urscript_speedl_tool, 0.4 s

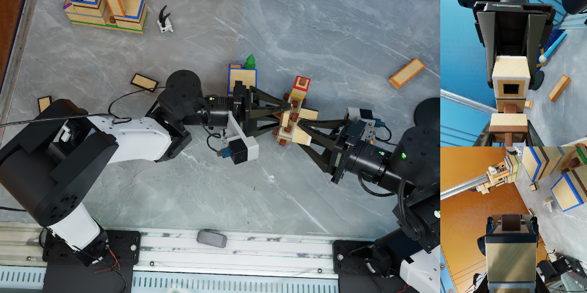R 154 582 224, -82 24 52, 0 91 -42, 32. L 118 600 265, 100 -3 -7, 0 91 -42, 31. Camera 792, 1 95 32, 100 -1 0

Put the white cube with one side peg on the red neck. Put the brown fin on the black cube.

speedl(in_tool([0.000, 0.000, 0.000, 0.00, 0.00, 0.00]), a=5) # right
rq_move(255) # right
speedl(in_tool([0.004, 0.001, 0.016, 0.01, 0.03, 0.00]), a=5) # left
rq_move(255) # left
